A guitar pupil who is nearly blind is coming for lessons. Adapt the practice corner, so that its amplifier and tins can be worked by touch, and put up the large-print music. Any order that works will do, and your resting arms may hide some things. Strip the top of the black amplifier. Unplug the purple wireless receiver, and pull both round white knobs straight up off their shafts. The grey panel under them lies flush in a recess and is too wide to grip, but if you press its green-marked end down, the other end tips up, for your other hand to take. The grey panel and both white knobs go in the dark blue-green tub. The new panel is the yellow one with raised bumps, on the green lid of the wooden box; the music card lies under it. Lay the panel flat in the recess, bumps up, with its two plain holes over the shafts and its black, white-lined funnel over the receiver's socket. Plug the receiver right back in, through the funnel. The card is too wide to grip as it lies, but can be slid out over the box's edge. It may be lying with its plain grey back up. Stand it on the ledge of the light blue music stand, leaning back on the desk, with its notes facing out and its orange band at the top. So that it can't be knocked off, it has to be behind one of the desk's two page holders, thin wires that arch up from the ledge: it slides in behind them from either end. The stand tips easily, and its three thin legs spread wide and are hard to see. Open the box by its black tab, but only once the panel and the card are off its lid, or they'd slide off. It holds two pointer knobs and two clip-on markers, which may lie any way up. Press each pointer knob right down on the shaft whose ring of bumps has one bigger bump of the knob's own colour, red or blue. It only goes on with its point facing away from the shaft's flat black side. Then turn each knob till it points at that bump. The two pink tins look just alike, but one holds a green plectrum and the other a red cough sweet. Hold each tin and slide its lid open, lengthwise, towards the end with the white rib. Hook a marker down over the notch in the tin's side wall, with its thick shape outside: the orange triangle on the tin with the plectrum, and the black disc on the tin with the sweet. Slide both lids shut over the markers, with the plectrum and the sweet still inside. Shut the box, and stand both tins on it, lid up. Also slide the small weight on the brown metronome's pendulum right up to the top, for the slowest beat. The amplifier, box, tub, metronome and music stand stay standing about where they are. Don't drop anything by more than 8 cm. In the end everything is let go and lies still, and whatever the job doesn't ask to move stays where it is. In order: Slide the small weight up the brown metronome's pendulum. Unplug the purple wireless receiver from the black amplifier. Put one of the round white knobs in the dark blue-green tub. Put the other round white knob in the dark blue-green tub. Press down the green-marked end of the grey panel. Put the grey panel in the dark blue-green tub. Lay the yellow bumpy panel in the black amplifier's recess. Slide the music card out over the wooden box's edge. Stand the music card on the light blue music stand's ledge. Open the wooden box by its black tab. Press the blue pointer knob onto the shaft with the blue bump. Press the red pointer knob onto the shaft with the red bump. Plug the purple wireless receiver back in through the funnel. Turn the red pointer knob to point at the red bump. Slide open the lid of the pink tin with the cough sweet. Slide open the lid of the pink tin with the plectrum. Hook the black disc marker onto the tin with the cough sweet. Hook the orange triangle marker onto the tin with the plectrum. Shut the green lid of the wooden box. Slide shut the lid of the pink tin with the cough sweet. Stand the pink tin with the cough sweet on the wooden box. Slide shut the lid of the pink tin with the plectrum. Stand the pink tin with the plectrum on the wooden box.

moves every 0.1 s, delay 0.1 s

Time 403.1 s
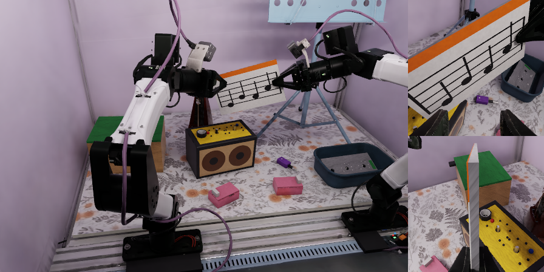C531 R549583469407532520523507597004 L510578455573526563568483429034

R503502497473499519497 L496499500484494473500
R504502497472497518497 L496500499484495473500
R505501497472496518497 L495500498484495473500
R506501497472494517497 L495499498484496473500
R506503496471493516497 L495499498484497473500
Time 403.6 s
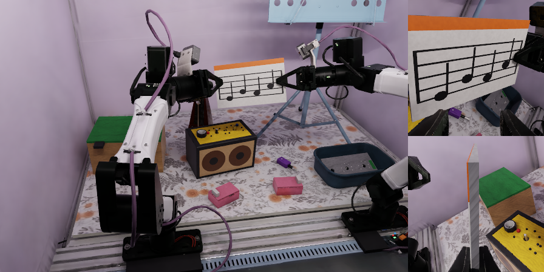C531 R552582469402516514519538591004 L507578453573514567564452440034

R507502496471492514497 L495499498484498473500
R507502495471491512497 L495500498484499473500
R505503496477492508497 L497499499487500480500
R505506497477491506497 L496499499488500480500
R506509499475490505497 L496500498487501480500
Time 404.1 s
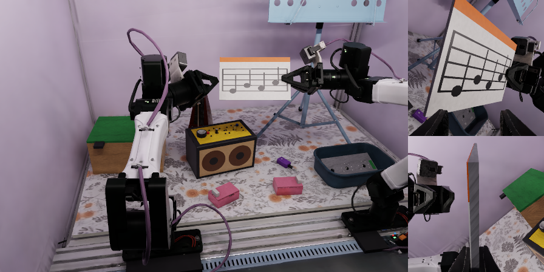C531 R555579468400501504504562578004 L505577452573503568549427451034

R505513501477492503497 L496503499489500483500
R503515502481495501497 L498502500492501488500
R500513502487497500497 L500502501495501493500
R500513503490499499497 L500503502496501496500
R499516506491500498497 L499506503497500498500
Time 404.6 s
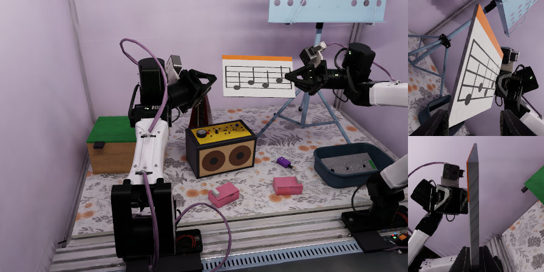C531 R557577466400496495494572569004 L504576451574497568536417457034

R499518507491501498497 L499506503497500499500
R499517507492502498497 L498507503
R500512505494502498497 L499505503
R500504504 L499504502
R500500503 L500503502
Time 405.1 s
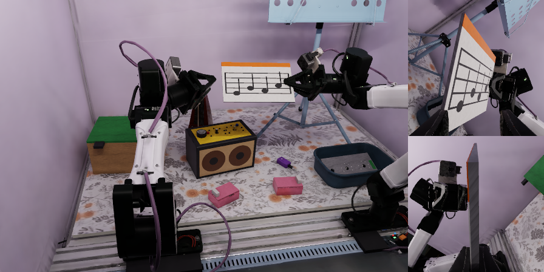C531 R556582467400498494494577564004 L504577451574497568535416459034

R500500503 L500502502
R500499502 L500502502
hold
R500498501
R500497500
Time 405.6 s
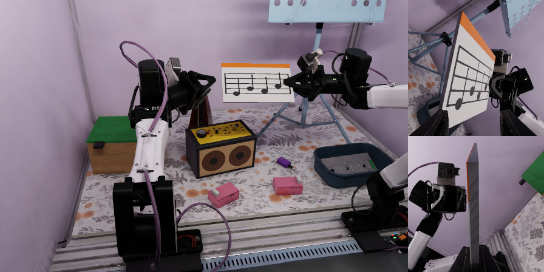C531 R556583468400498496496578562004 L504577451574498568535415460034

R500497499
R500496499
R500496499
R500496499
R500496499
R500496499
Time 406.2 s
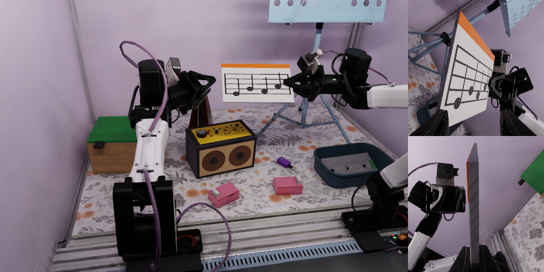C531 R556583468400499496496579562004 L504577451574498568535415460034

R500497499
R500498499
hold
hold
L502502505503502497500
L505505509506504494500
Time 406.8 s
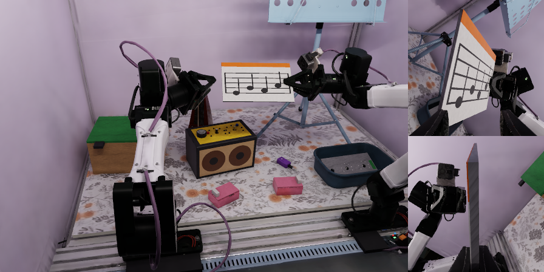C531 R556582468400498496496578563004 L504577452574498568535415459034

L507507513508507491500
L507503514510508490500
L508494511513508490500
L509488507516508490500
L510484505517508490500
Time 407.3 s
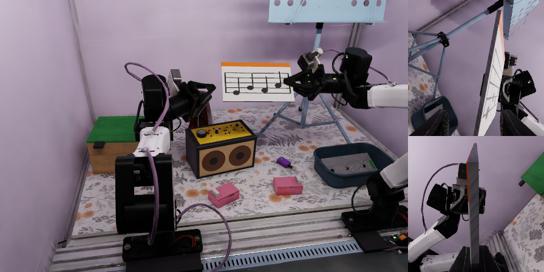C531 R556582468400498496496578563004 L505586459576489564524413456034

L511484505517508490500
L512484506517508490500
L513483505517508490500
L514480502515505492500
L513476498513503494500
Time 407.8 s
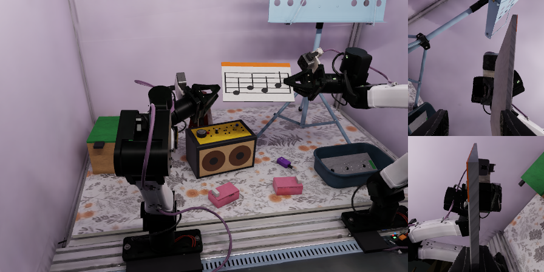C531 R556582468400498496496578563004 L509589466581476554511416447034

L510472496511500496500
L505476499508498497500
R499503501 L505478502507498497500
R499504502 L506478503507498498500
R499504502 L507478504507499498500
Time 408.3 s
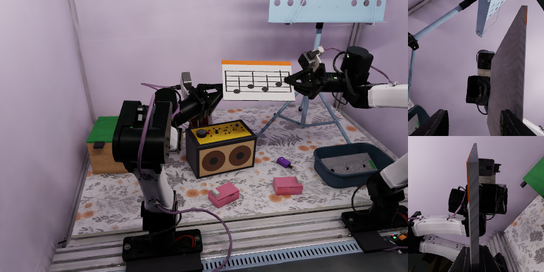C531 R557581467400497495495576564004 L513588466581472551507418444034

R500504503 L508477505507499499500
R500505503 L508477504507499499500
R500505503 L506478503507499499500
R499505503 L505478501507499499500
R499505503 L504478499507499499500
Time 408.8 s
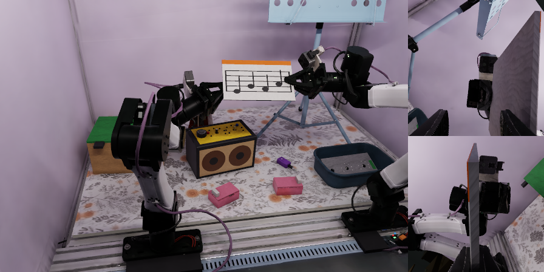C531 R557580467400497495495576565004 L515587468581471552507417444034

R499505503 L503478499507499499500
R500505503 L503478498507500499500
R500504503 L503478497508500499500
R500504502 L503478496508500499500
R499504502 L503481495507501499500
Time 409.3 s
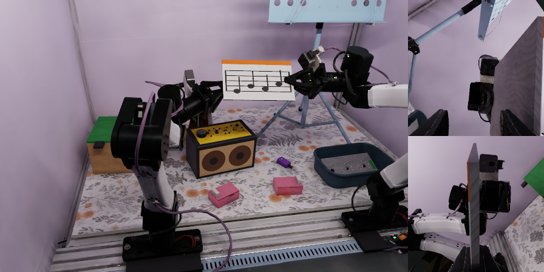C531 R557580467400497495495576565004 L515586469580471553507417444034

R499506502497500499497 L502484494507501499500
R499507503496500499497 L502486493506501500500
R500507503496501499497 L502487493506502500500
R500507502497501499497 L502488493505502500500
R500508502496501498497 L501490494504501500500
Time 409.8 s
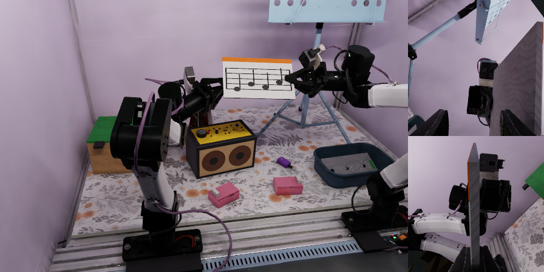C531 R557579467400496495494574567004 L515584469579470553507419442034

R499510503495500498497 L501492494504501500500
R499511504494500498497 L501494495503501500500
R499512504494501498497 L500496498
R499513505494501498497
R499513505494501497497 L500499499501501500466
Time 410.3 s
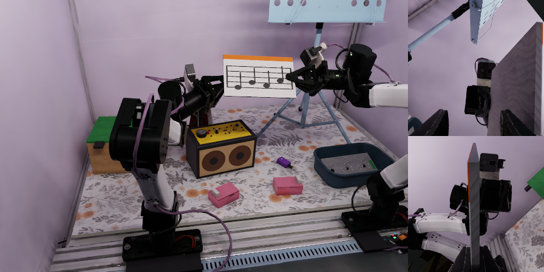C531 R557578466400495494493573568004 L516582468580468552507420440034

R499513505493501497497 L500500499501501500466
R499512504494501498497 L499504501498500500482
R499509503496501498497 L499510504496499500500
R499509503496501498497 L499510504496499500500
R500508502496501499497 L499509504496499500500
R500507502497501499497 L499509504496499500500
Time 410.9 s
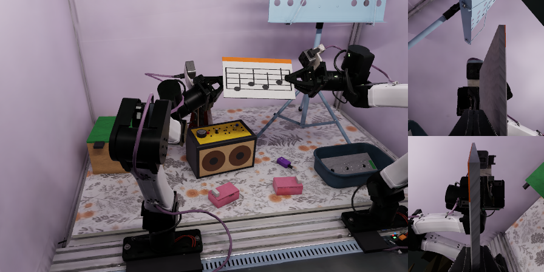C531 R557579467400496494494575566004 L516579467580466549506423436000

R500507502 L499509504496499500500
R500507502497501499497 L499509503496499500500
R500507502497501499497 L499508503496499500500
R500506501 L499507503497499500500
R500504501 L499505502
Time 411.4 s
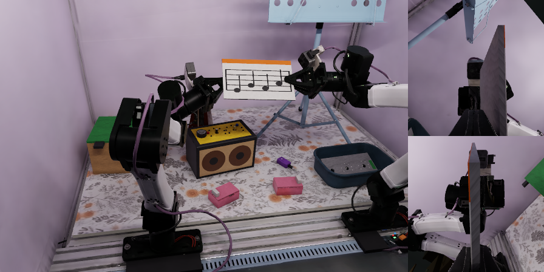C531 R557580467400497494494576564004 L516581467580467550506422438000

R500502501 L499502501
hold
hold
hold
L494501497
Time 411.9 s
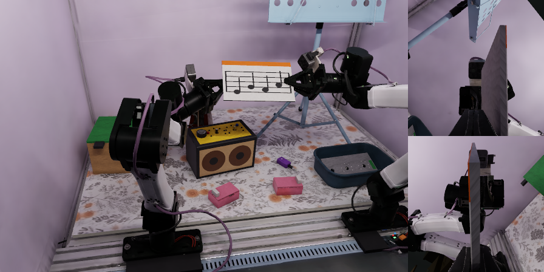C531 R557581467400498495495577563004 L516582468580468550507421439000

L489503494
L485505491
R500497500 L485503487
R500493499503500501497 L490499486503503500500
R501492497504499502497 L493500486503503500500
R501492497504499501497 L495500487503503500500
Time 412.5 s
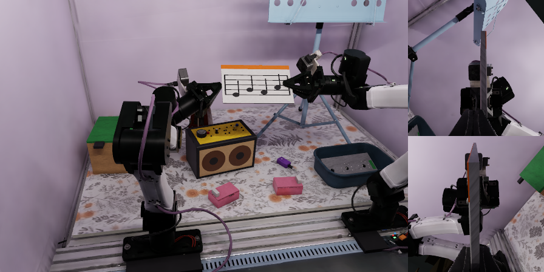C531 R556584468400499496497580560004 L511584467578468553508420441000

R501492497504499501497 L494501487503503500500
R500492494504497501497 L493505491
R501491493505496501497 L494509497497501500500
R501491492505496502497 L496510500495501500500
R501491493505497502497 L496511501495501500540
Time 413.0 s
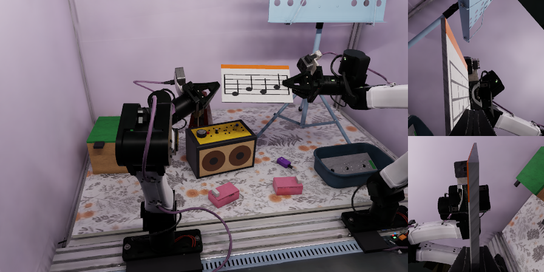C531 R556584470400499499499580560004 L509582462580465548506424435000

R500491494505497502497 L493513501494500500540
R500493495504498501497 L493513502494499500536
R500495496502498501497 L495513503494499500508
R500495498 L497511504494500500500
R500496499 L498511504494500500500
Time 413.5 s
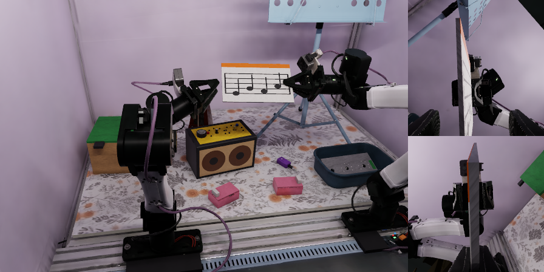C531 R556583468400498496496578562004 L508583461581465548506424435046

R500497500 L498511505494500500500
L498511505494499500500
L498510505494499500500
L498509505495499500500
L499506504496500500500
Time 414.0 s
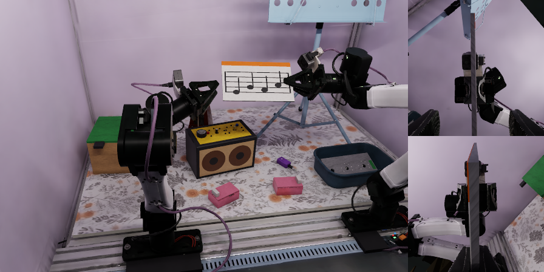C531 R556582468400497495495577564004 L508584461581466548506423437046

L499504503
L500502502
L500502502
hold
hold
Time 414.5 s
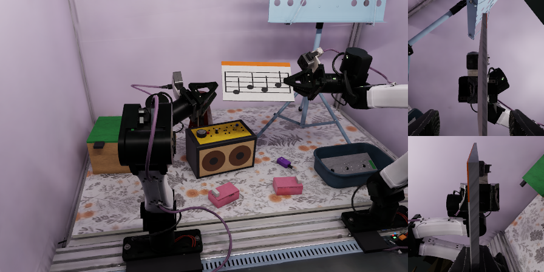C531 R556582468400497495495577563004 L507585462581468550506421439046

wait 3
L503495499
L507491499502499501500
L510488500
L512485502504498501500
L512484507504498501500
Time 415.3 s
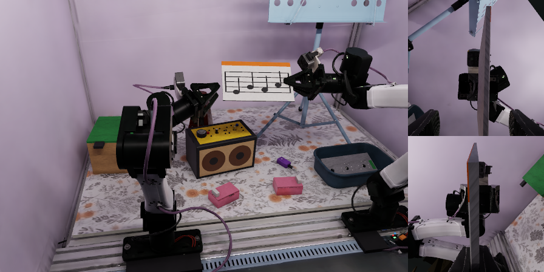C531 R556582468400497495495577563004 L509586461581469549505420441046

L511484512504497501500
L507486510504496500500
L506487510504496500500
L506489509503496500500
L507487509504497500500
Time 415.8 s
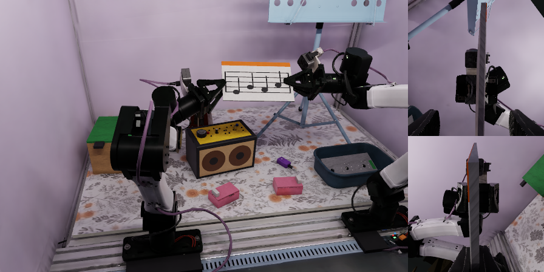C531 R556582468400498495495578563004 L513584463582470549506420441046

L507486509504497500500
L507486509505497500500
L507486508505497500500
L505486507505497500500
L503486505505497500500
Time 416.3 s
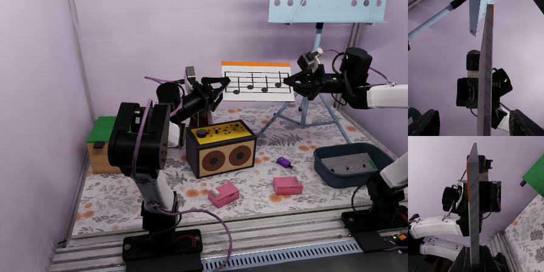C531 R556582468400498495495578563004 L516583465582471549506419441046

L501487504505497500500
L501487503505497500500
L501487502505498499500
L501487501505498499500
L500488501505498499500
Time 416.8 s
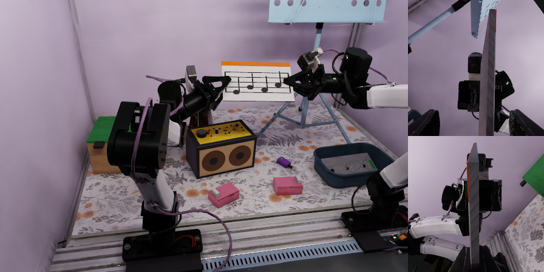C531 R556582468400498495495578563004 L516583466581470550507419441046

L500492500504499500500
L500495500
L500497499
hold
hold
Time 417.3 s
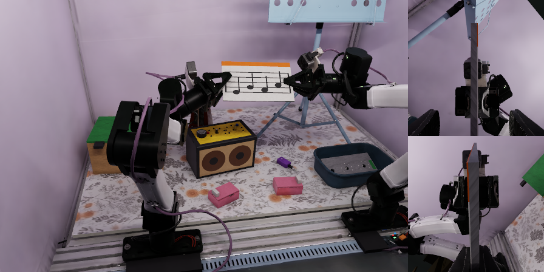C531 R556582468400498495495578563004 L516580467581468550508422438046

hold
L500500499500500500460
L500500499500500500460
L500500499500500500470
hold
hold
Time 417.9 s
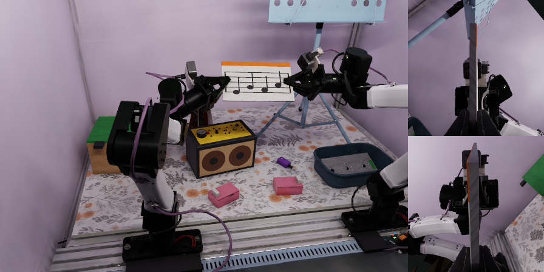C531 R556582468400498495495578563004 L516580467580468550508422438004

hold
hold
hold
hold
hold
R500501500500500500527
R500501500500500500527
R500501500500500500522
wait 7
R512502501
R525503501
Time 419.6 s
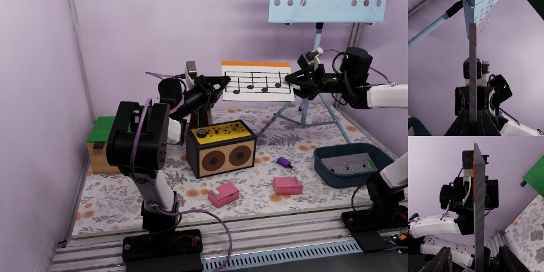C531 R557581468400497496495577563029 L516580466580468550508422438004

R536504501
R539507498
R525508494498497499500 L500488508504500500497
R512508493498496498500 L499475515509499500497
R502507493497496499500 L498462523513498500497
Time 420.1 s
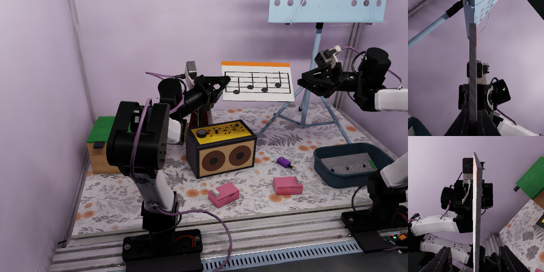C531 R569580470400496499497576565029 L516580467580468550508422438004

R500508496496497499500 L498452525517498500497
R500508498496498499500 L497449522520497501497
R500509500496499499500 L496450521520497501497
R500509501496500499500 L495451522520496502497
R500507502496500499500 L496453522520497502497
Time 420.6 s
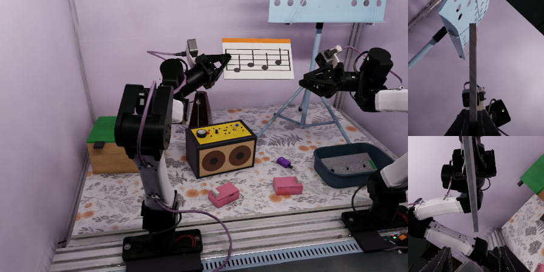C531 R569580468400497496495575566029 L517565477580461546509432427004

R500505502497500500500 L496453522519496502497
R500503502 L496455522519496502497
R500502502 L495456521518496502497
L495457523518496502497
R500497499 L495458524518496502497
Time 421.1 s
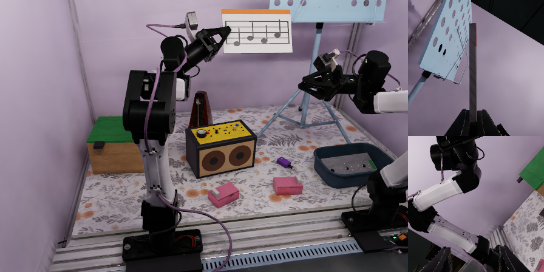C531 R569583469400498495495578562029 L516549486579453540513448415004

R500498499 L495462522516496502497
L495463522516496502497
L495465521515496501497
L495470520512496501497
L495479522509497501497
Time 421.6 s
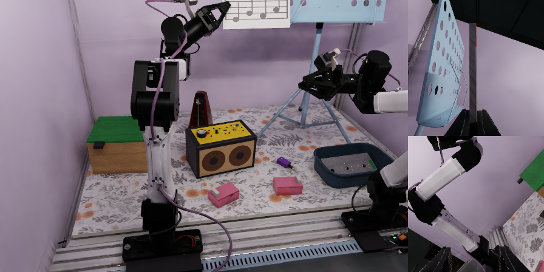C531 R569582469400497495495577563029 L516534494578446533516466407004

L494485522507497501497
L494489522505497501497
L494497521502497501497
L495501518
L495503517
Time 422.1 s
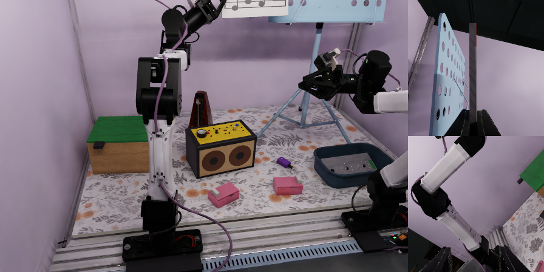C531 R569582469400497495495577564029 L515528500577444529518475405004

L495502514
L495503514
L494503514
L495504515
L495504515
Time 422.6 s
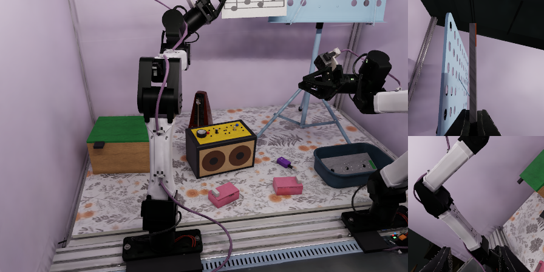C531 R569582469400497495495577564029 L515529503577444530518475405004

L495504512
L495501508
L495499505
L495498505
L495498505
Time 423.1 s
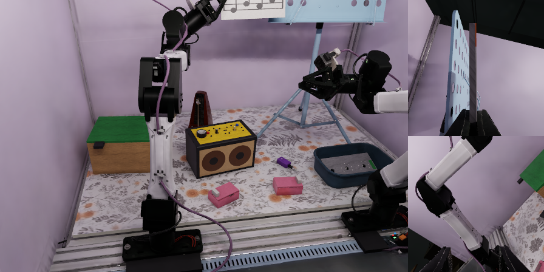C531 R569582468400497495495577564029 L515530505577444530519474405004

L496499505
L498502504
L500503504
L500502502
L500502502
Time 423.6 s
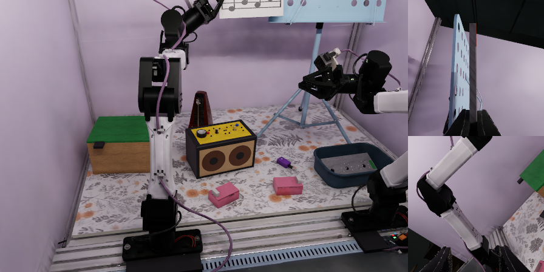C531 R569582468400497495495577564029 L514530506577444531520475405004

hold
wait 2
L502501505501500501497
L505503511502499501497
L505503511
L507505511
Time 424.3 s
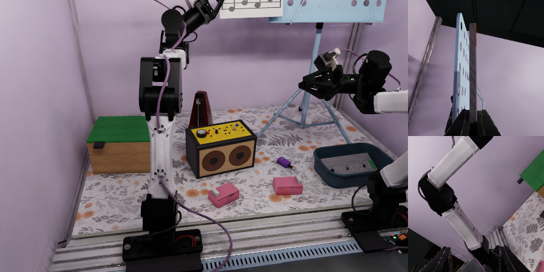C531 R569582468400497495495577564029 L514530508577445531520475405004

L508503508502499500497
L509500506503499500497
L508498503503499500497
L510498502
L511497501
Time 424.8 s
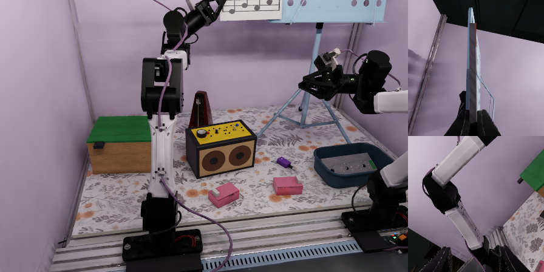C531 R569582468400497495495577563029 L515533512578446532521475405004

L512497501
L513498501
L511498502
L507497501
L504496501
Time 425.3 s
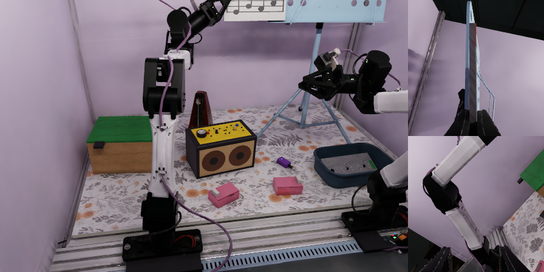C531 R569582468400497495495577563029 L518533513579446531521476405004

L503496500502498498497
L503495499502498498497
L503496499502499498497
L502496499
L501497499
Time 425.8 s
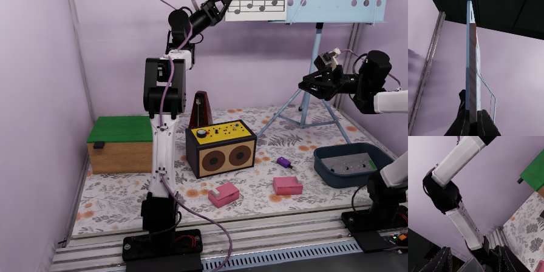C531 R569582468400497495495577563029 L519533513578446531521477405004

L500498499
L499499500
hold
hold
hold
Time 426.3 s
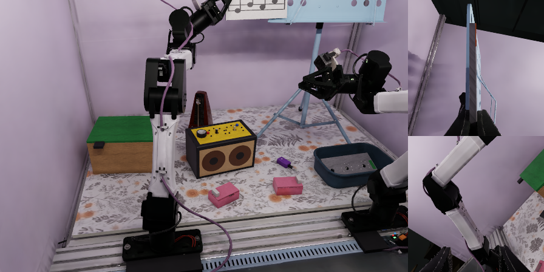C531 R569582468400497495495577563029 L519532514577445531522477405004

L500499498
L500499498
L508498498
L515496497
L522496499
L524498503
L523501508
L522505512497498500497
L522507514496497500497
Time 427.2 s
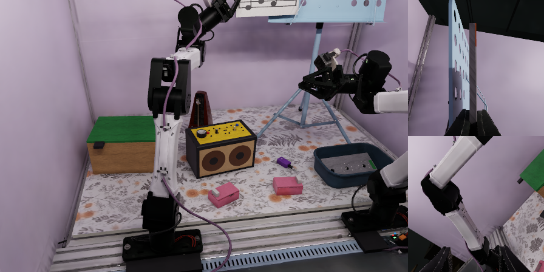C531 R569582468400497495495577563029 L527530511578443527520481404004

L523507513496497501497
L523505512497498501497
L522503510497498501497
L522504510497498501497
L523505510497498501497
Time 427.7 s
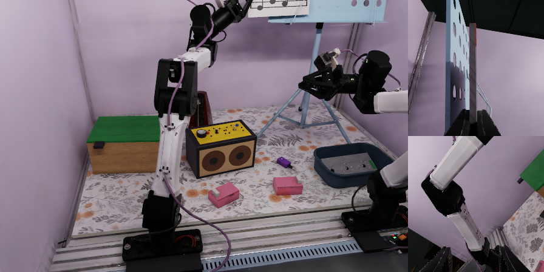C531 R569582468400497495495577563029 L536530514577443529521480404004

L526506509497499501497
L528505507498500502497
L528506506498500502497
L526505506498500502497
L523504506
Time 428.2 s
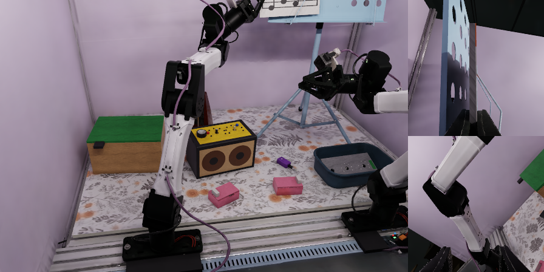C531 R569582468400497495495577563029 L546531516576443530521479405004

L521503506
L517503505
L514504504
L512504503498500503497
L512503502
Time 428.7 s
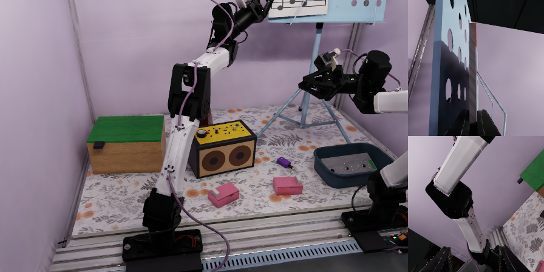C531 R569582468400497495495577563029 L552531518576443531522478405004

L512503501
L512505500
L511507500499501503497
L509507500499501503497
L506505499499501503497
